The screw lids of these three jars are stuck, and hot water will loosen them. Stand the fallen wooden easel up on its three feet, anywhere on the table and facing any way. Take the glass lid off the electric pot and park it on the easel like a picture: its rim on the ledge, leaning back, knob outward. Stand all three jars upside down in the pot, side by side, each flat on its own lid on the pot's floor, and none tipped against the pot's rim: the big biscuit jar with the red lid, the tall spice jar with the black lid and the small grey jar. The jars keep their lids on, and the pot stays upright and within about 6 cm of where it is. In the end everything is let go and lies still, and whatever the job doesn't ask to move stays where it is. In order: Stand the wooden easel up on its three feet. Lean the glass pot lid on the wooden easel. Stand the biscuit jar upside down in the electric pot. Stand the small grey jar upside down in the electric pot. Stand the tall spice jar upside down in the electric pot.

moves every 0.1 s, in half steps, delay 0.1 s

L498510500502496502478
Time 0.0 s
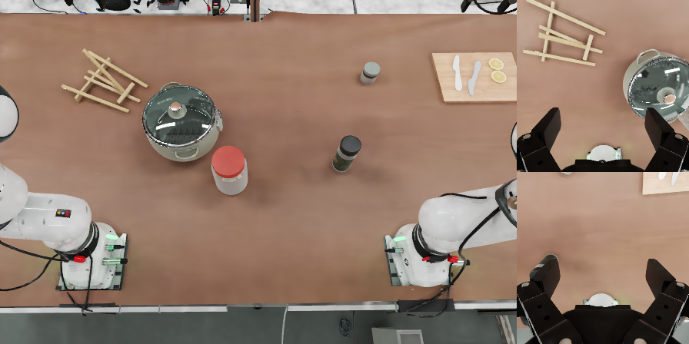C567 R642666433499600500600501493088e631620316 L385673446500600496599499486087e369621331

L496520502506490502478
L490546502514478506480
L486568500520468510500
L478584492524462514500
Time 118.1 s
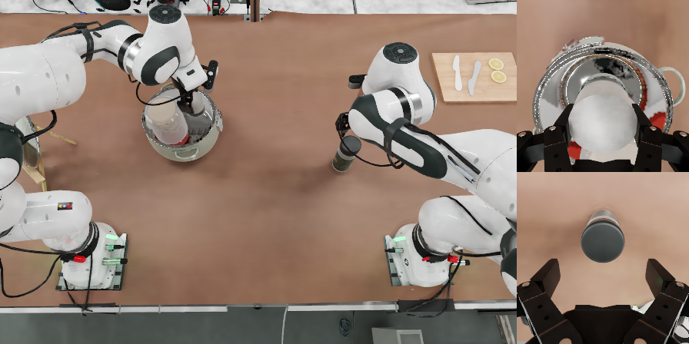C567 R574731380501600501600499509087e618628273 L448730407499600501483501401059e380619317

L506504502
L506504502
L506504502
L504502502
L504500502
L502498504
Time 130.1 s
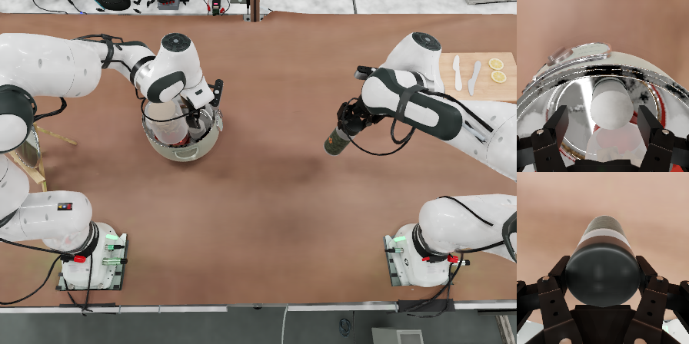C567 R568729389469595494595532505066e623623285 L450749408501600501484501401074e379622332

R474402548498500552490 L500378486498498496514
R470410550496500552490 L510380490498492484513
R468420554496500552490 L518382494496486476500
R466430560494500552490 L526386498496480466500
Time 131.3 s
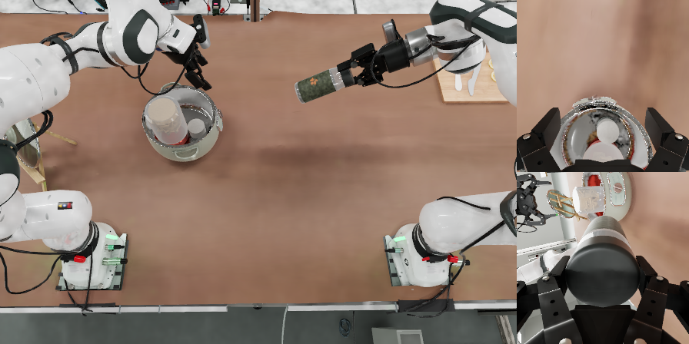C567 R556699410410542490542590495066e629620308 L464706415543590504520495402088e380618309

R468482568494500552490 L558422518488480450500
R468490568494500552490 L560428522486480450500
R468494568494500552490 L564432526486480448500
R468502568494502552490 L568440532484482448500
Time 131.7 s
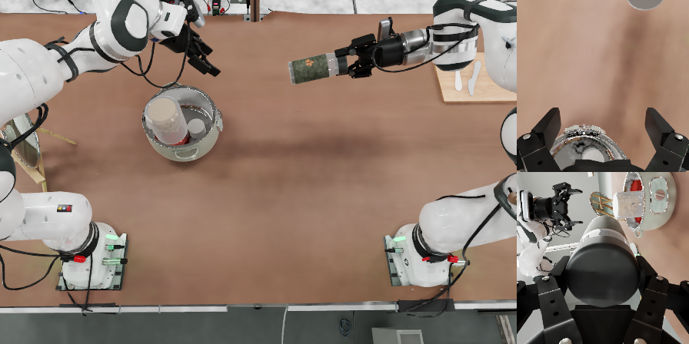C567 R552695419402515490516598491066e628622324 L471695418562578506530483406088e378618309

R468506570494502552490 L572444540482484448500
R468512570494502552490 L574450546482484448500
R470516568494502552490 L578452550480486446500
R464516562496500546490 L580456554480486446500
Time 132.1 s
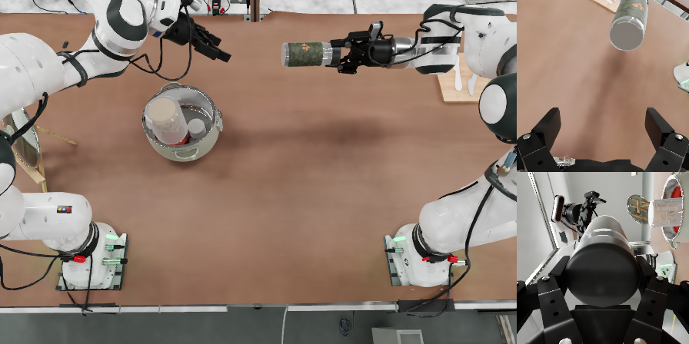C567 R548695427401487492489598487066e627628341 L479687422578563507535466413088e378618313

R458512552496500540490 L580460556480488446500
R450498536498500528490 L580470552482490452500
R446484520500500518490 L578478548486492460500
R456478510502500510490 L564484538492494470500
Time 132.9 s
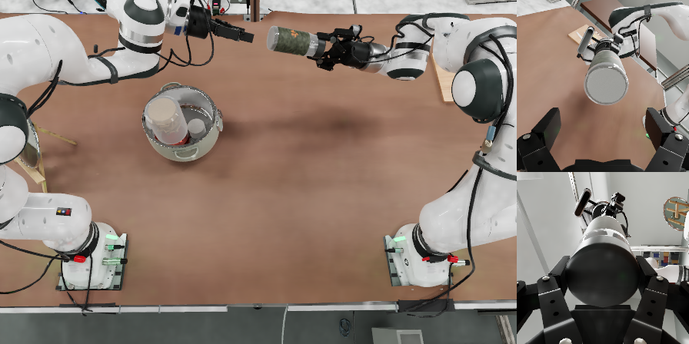C567 R537696435406465492467593485066e623637357 L496683431592539506529444423088e378621329

R478490500 L538494512504498490500
R480492500 L532492514504498490500
R482494500 L530494514504498490500
R482494502 L530496512504498490500
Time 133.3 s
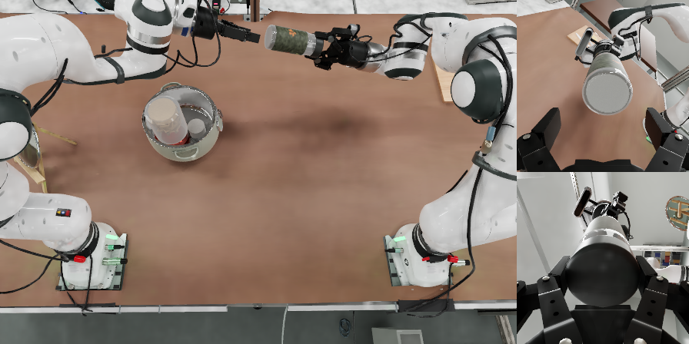C567 R536695435407465492466593485066e623637357 L500684431592538506529443423088e379622332

R482494502 L532498512504498490500
R484496502 L528496510504498490500
R486496502 L522492510502498490500
R486496502 L518490510502498490500
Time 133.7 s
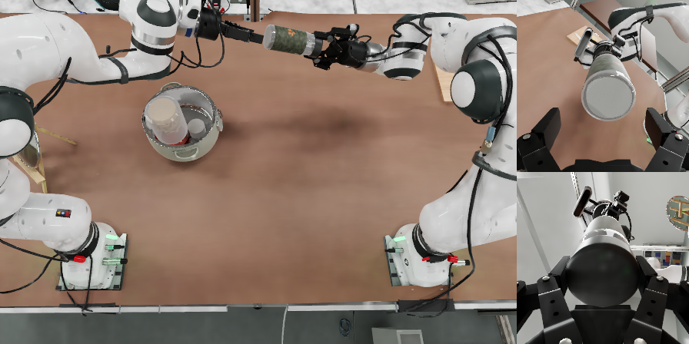C567 R535694435407464492466593485066e622637357 L502685431592538506529443423088e380623333

R486496502 L514490510504498490500
R486496502 L514490510504498492500
R490496500 L514490510504498492500
R494494498 L512492508502498492500
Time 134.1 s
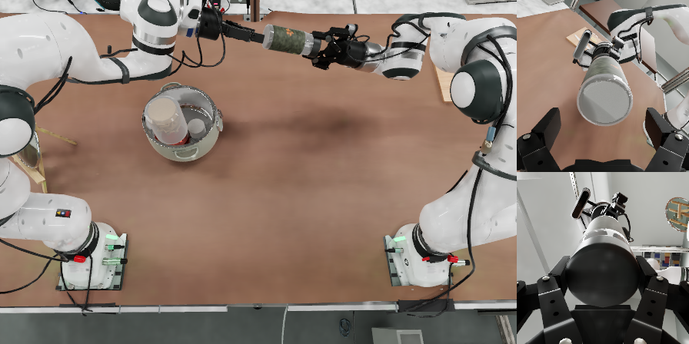C567 R534695435407465492466593485066e622637357 L503684432593537507528443422088e380623334

R502494498 L508494506502500494500
R504494498 L504498504
R506496498
R506498498
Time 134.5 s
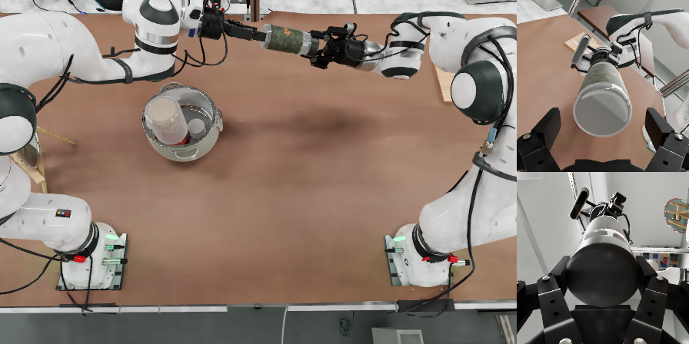C567 R533694435406466493467593486066e622637356 L504684433594534507527443422088e380623335

R506502498
R504502496
R504502496
R502502494
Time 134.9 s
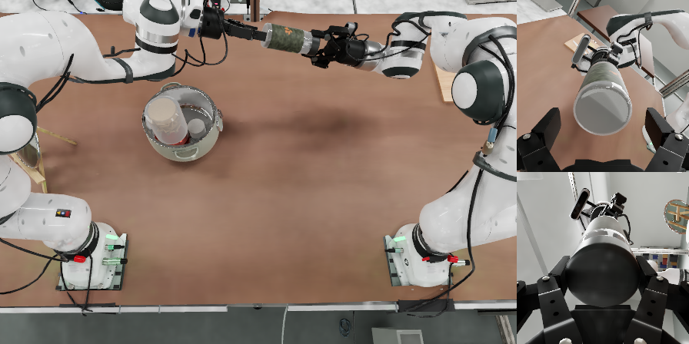C567 R533694436406466493467593486066e622637356 L504683433594534507527443422088e380623335

R500500496
hold
hold
hold
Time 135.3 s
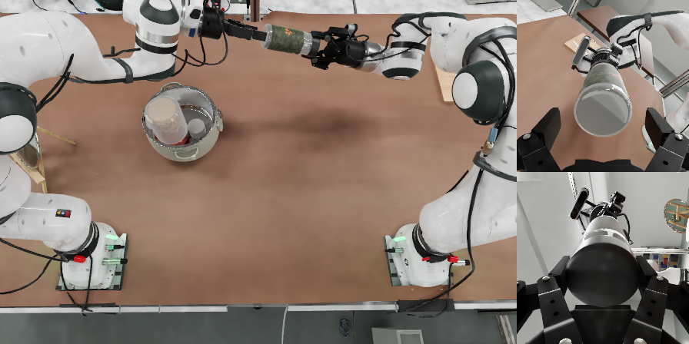C567 R533694435406466493467593485066e622636356 L504683433594534507527443422088e380623335

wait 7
L502498498
L508496498
L516498500
L524502502
L532506506
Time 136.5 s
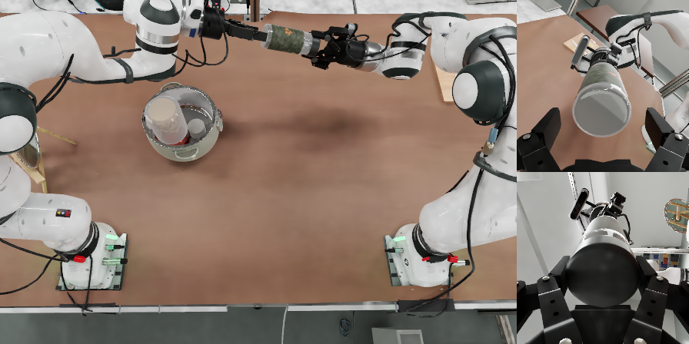C567 R533694435406466493467593485066e622636356 L505683432594534507526444422088e380624336

L536510510
L534512512
L532512514
L532514514
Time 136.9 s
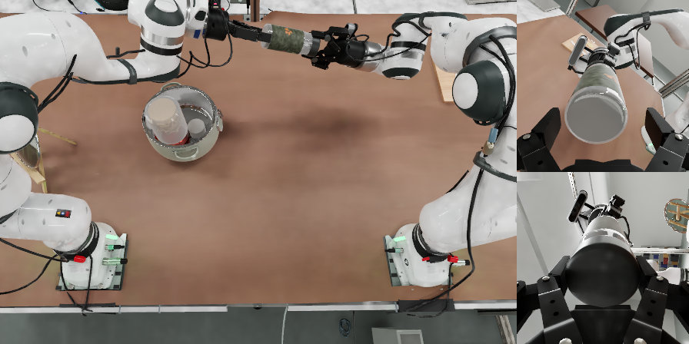C567 R533694435406466493467593485066e622636356 L508684431594534507526443422088e381624337

L532512514
L528512514
L528512514
L528514514
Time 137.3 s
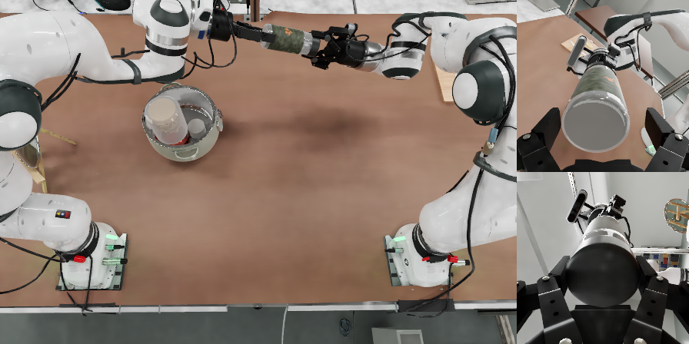C567 R533694435406466493467593485066e622636356 L511684432594533507526443422088e382625339

L526512512
L522512512
L516510512
L514510512
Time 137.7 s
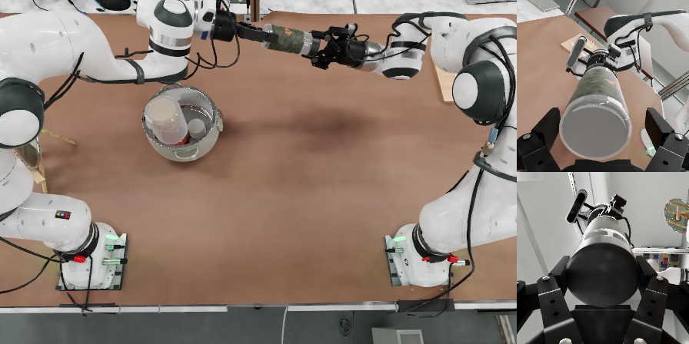C567 R533694435406466493467593485066e622636356 L512685432594533507526443422088e382626340

L512508510
L512508510
L512508508
L508508506
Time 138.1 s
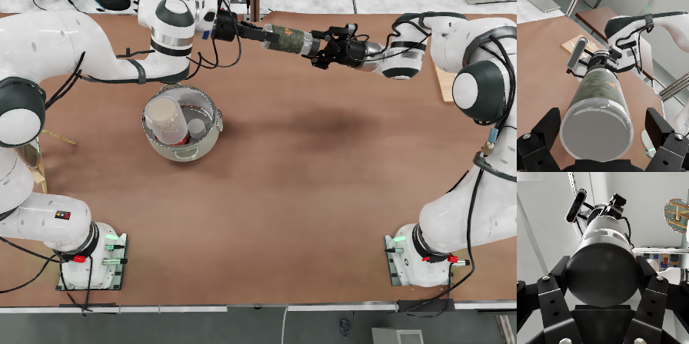C567 R533694435406466493467593485066e622636356 L513685433594533507526443422088e383626341

L504506506
L498504504
hold
L496498498
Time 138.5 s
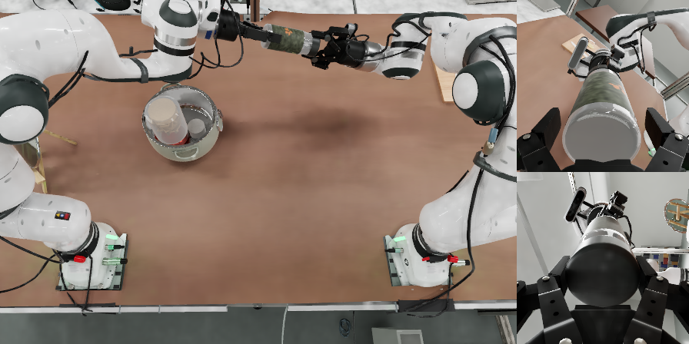C567 R533694435406466493467593485066e622636356 L514686434594534507526444422088e383627342

L498498496
L498498496
L498498496
L496498496
L496498496
L496498496
L496498496
L498498496
L498498496
L498498496
L498498496
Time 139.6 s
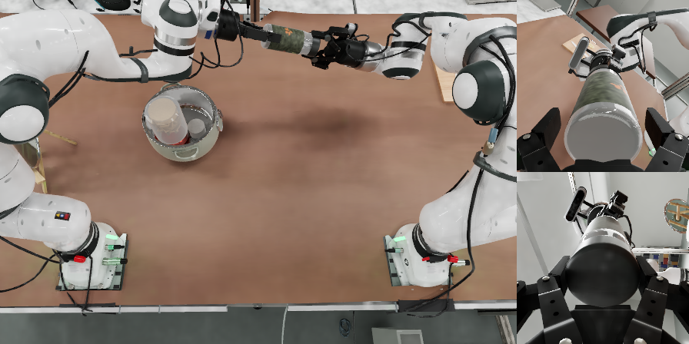C567 R533694435406466493467593485066e623636356 L514686434594534507527443422088e383627342

L498498496
L498498496
L498500496
L498502496
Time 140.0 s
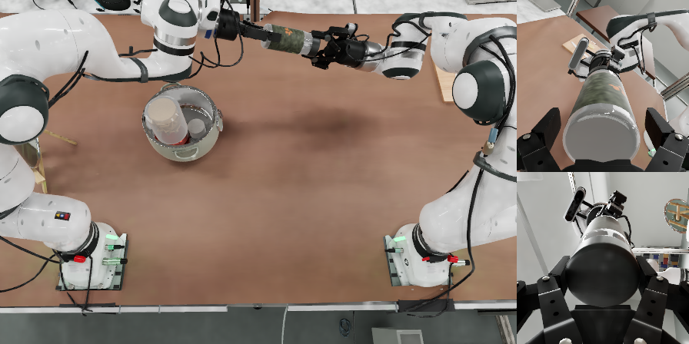C567 R533694435406466493467593485066e623636356 L514685434594534507527443422088e383627342

L498504496
L496504498
L496504498500500500460
L496504498500500500460
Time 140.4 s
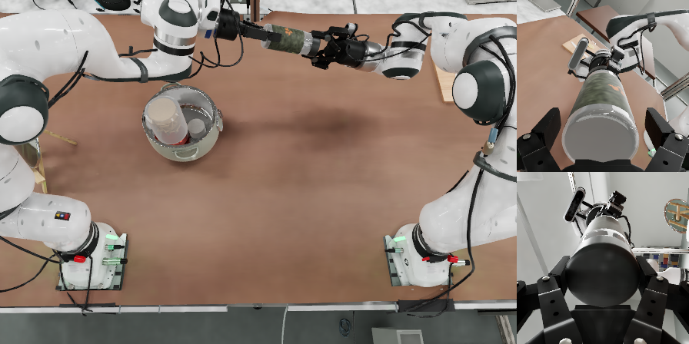C567 R533694435406466493467593485066e623636356 L514686434594534507527443422086e383627342

L498502498500500500460
L498500498500500500460
L498500498500500500460
L498500498500500500460
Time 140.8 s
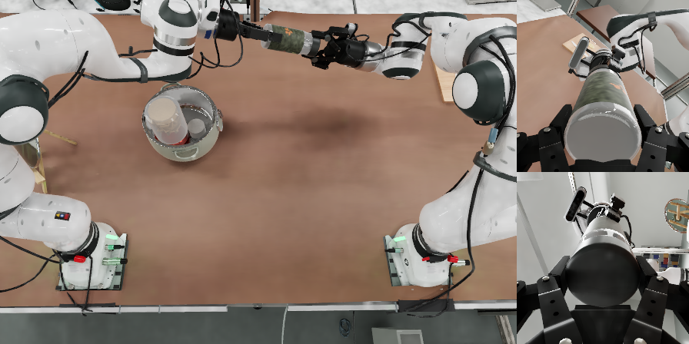C567 R533694435406466493467593485066e622636356 L514686434594534507527443422066e383627342

L498500498500500500460
hold
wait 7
R502500502500500500522
R502500502500500500522
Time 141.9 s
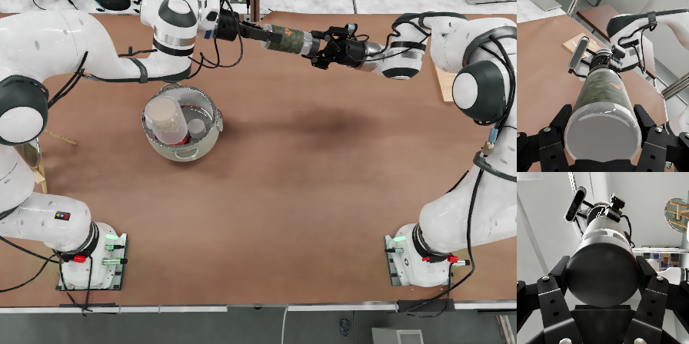C567 R533694435406466493467593485066e622636356 L514686433594534507527443422066e383627342

R502500502500500500522
R502502502500500500515
R498502500 L502492504
R496502498 L504488506
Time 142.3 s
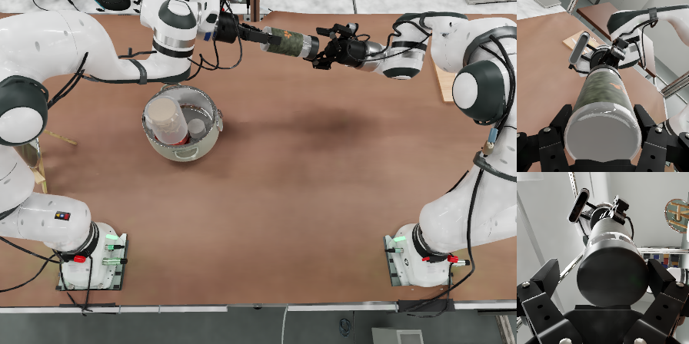C567 R534694435406466493467593485088e623636356 L513687432593535507527443422066e383627341

R496502498 L504490506
R496502498 L504492506
R496502498 L504494506
R496502498 L506496506
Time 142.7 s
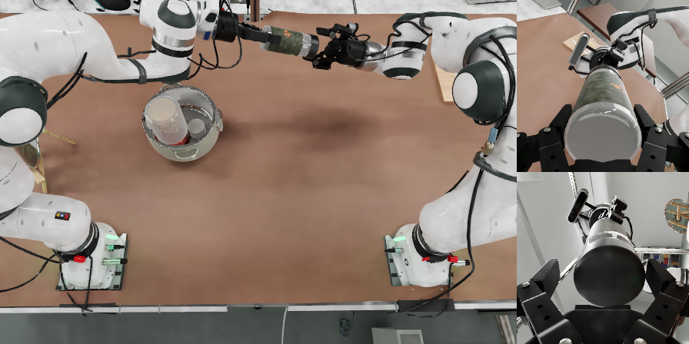C567 R534694435406466493467593485088e623636356 L513686433593535507527444422066e383626341

R496502498 L506496506
L506496504
R508506502 L506496504
R516508502 L504498504
R538516504 L492496502
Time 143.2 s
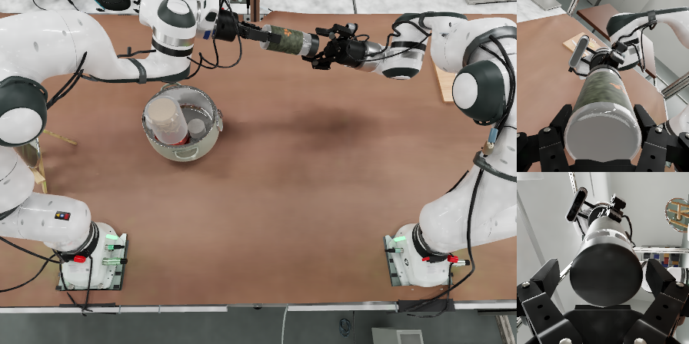C567 R534694435406465493467593485088e623636356 L513686433594535507527444422066e383626341

R558524506 L482492500
R582528506 L464490502498498504490
R598528506 L450488502496496510490
R586522502 L450490498496496512490
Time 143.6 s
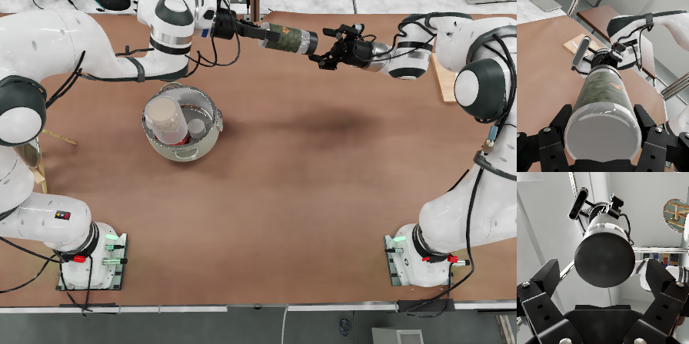C567 R541696436406466493467593485088e625637357 L511684434594534508527444422066e382626341

R586518502 L444502496492496524490
R586514500 L438512496490494534490
R572512498 L444516496490494534490
R558510498 L438520500488490540490
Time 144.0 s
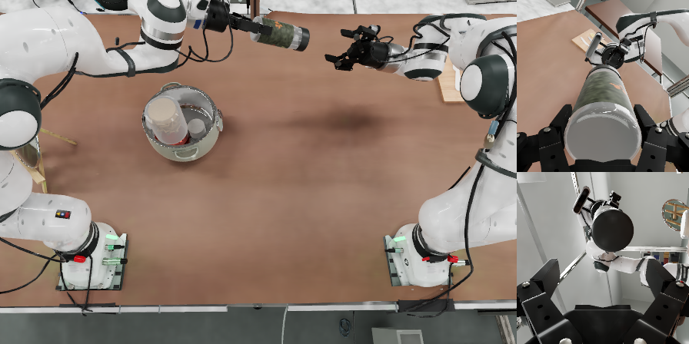C567 R555698437406465494467593485088e629638358 L505682437590544509535445424066e381624338

R542508498 L432524502486488546490
R524506496 L424530504484486552490
R512506494 L420526504484484554490
R508506494 L418524504486484554490
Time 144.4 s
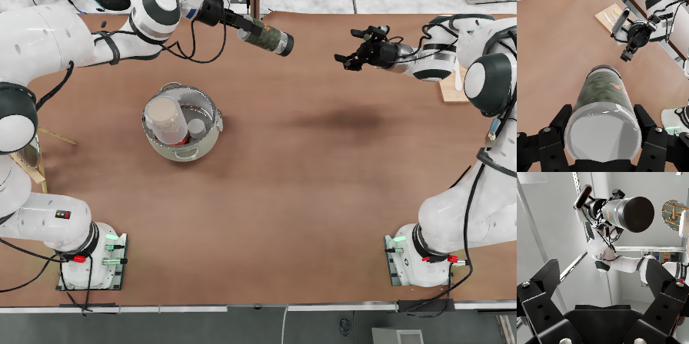C567 R560698438406465494466593485088e631638358 L495686438576564510551450430066e380623335

R506506496 L418524502486482552490
R506506496 L414526500486482552490
R506506496 L412530498486482552490
R506506498 L408532494488484552490
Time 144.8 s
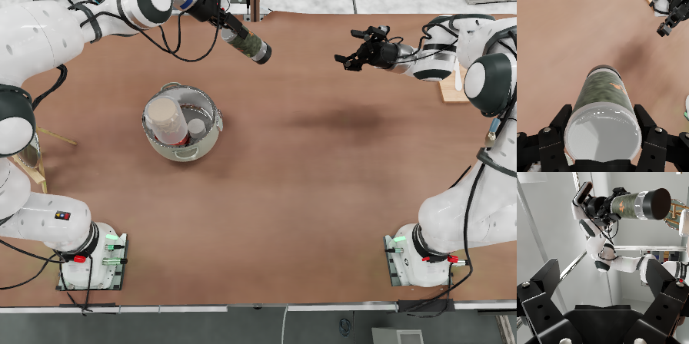C567 R560698437406465494467593485088e631638358 L484690439559580509565459437066e380623333

R506504500 L404532490488484552490
R504502502 L430522492494486538490
L430522490494486538490
L424526488494486540490
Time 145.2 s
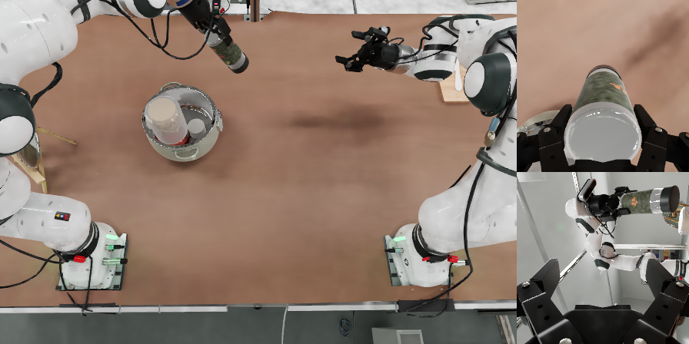C567 R561699437406466493467593485088e631639359 L471695437538592506578472443066e379623333

L430522488494488536490
L426522488496488538490
L418526486496488540490
L424524486496488538490
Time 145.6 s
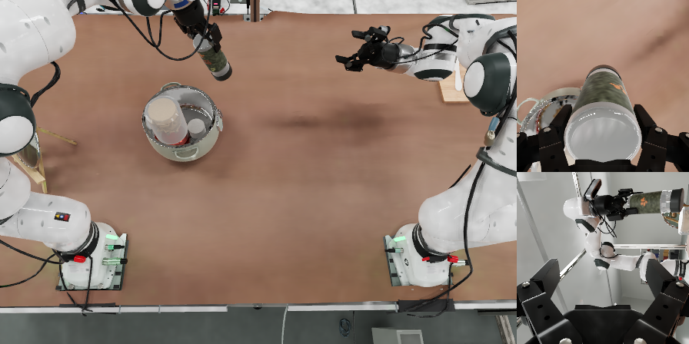C567 R561699437406466493467593485088e631639359 L462699435523597503583482447066e379623333

L422528480496488536490
L422528478498490532490
L436524482500492526490
L440526476502492520490
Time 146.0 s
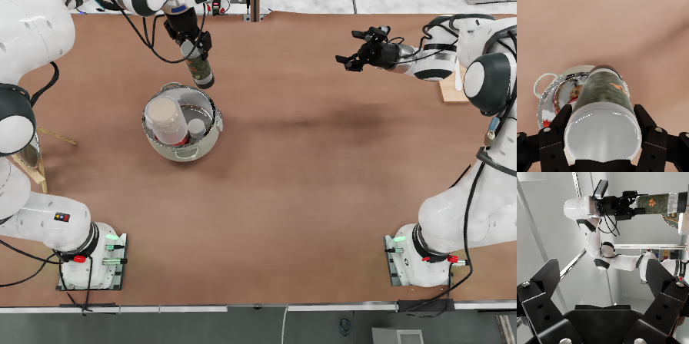C567 R561699437406466493467593485088e631639359 L452703432508600498587492451066e379623333

L444526470504494516490
L448524468506496514490
L450520468508496512490
L456516472508496510490
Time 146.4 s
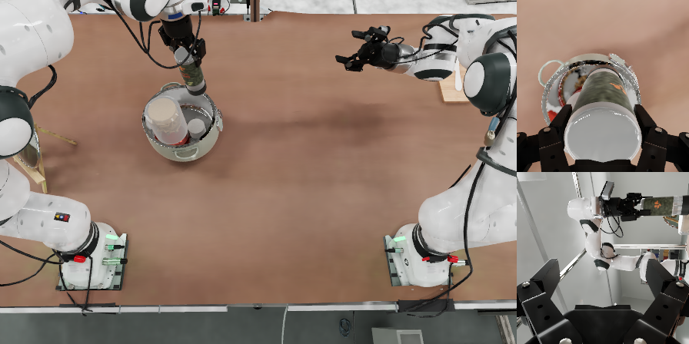C567 R561699437406466493467593485088e631639359 L447707428504600496588495453066e379622331

L460514478510498508490
L466512484510498506490
L470512486508498506490
L474510490508498504490
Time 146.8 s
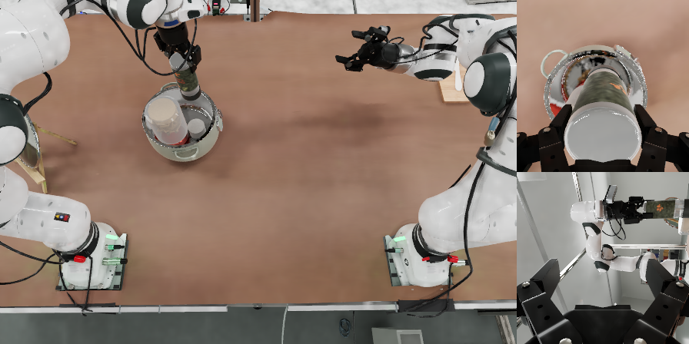C567 R561699437406466493467593485088e631639359 L443709424501600496588497453066e378621327

L476510492508498504490
L476510490508500502490
L476510490508500502490
L480506492508500502490
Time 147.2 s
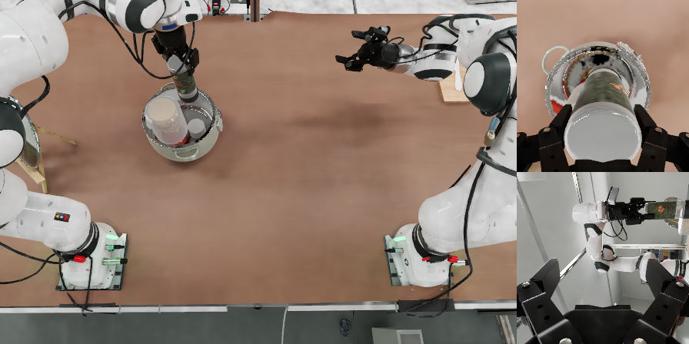C567 R560699437406466493467593485088e631639359 L442710423501600497589498454066e378620326

L482504494506500502490
L486502498506500502490
L488502498506500500490
L488502500506500500490
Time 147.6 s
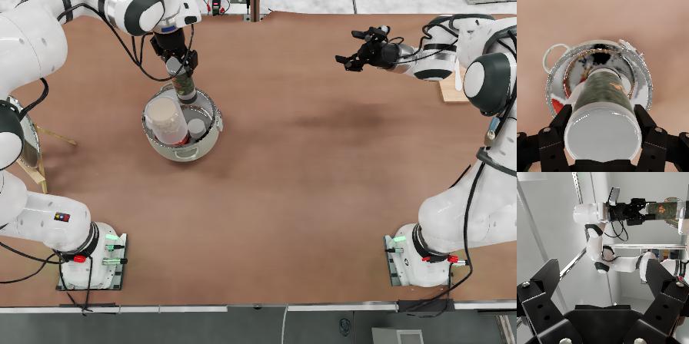C567 R560699437406466493467593485088e631639359 L441710423500600497589498454066e377620324

L488502500506500500490
L488500498
L492500496
L496498498
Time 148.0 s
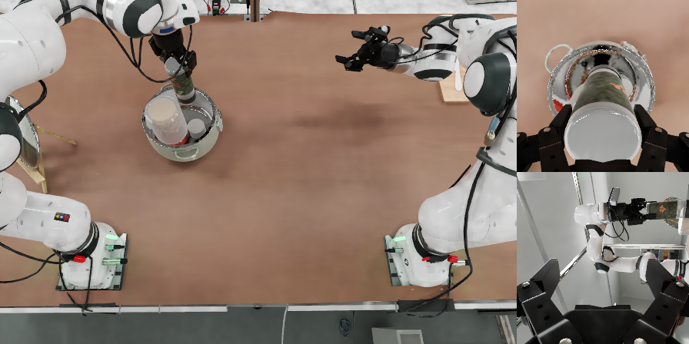C567 R560699437406466493467593485088e631639359 L440711423500600499589499454066e377620323

L498500498
hold
hold
L502502502
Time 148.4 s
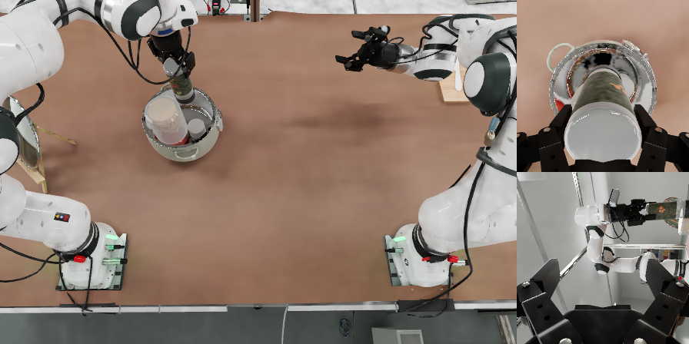C567 R560699437406466493467593485088e631639359 L439710422500600500589500454066e377619322

L504500502
L504500502
L504500502
L504500502
L504500502
L504500502
L504500502
L504500502
L502500504
L502500504
L502500504
L502500504
L504510506
L504518506
L504536510
L504550510
L502562508
